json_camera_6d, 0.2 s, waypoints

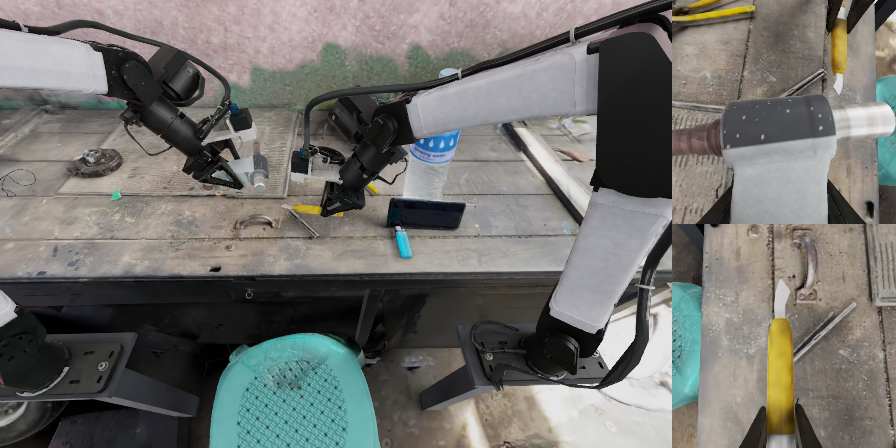R -21 -32 562, -55 54 64, -1 -77 64, 17. L -199 -99 556, 57 50 65, 12 74 -67, 52. Camera 502, 2 -64 -77
{"right": {"position": [-0.021, -0.032, 0.562], "rotation": [-0.835, -0.345, -0.428, -0.008, -0.771, 0.637], "gripper": 0.017}, "left": {"position": [-0.199, -0.099, 0.556], "rotation": [0.810, -0.461, -0.362, 0.121, 0.736, -0.666], "gripper": 0.052}}

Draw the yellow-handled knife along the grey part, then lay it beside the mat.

{"right": {"position": [-0.017, -0.072, 0.546], "rotation": [-0.762, -0.519, -0.386, 0.210, -0.763, 0.612], "gripper": 0.000}, "left": {"position": [-0.188, -0.121, 0.539], "rotation": [0.769, -0.471, -0.432, 0.103, 0.758, -0.644], "gripper": 0.011}}
